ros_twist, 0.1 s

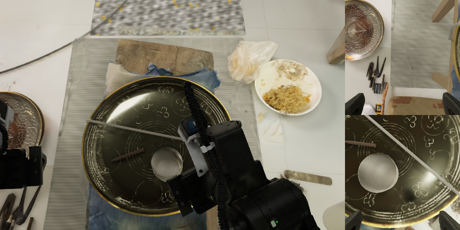R 250 -87 378, 45 25 -86, 47 -88 -1, 94. L 274 262 377, 47 2 -88, 3 -100 -1, 94. Camera 78 -36 942, 46 0 -89, -1 -100 0

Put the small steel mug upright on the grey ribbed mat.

right_twist: {linear: {x: -0.006, y: 0.072, z: -0.002}, angular: {x: 0.00, y: -0.04, z: 0.19}}
right_gripper: {position: 0.094}
left_twist: {linear: {x: 0.000, y: 0.000, z: 0.000}, angular: {x: 0.00, y: 0.00, z: 0.00}}
left_gripper: {position: 0.094}
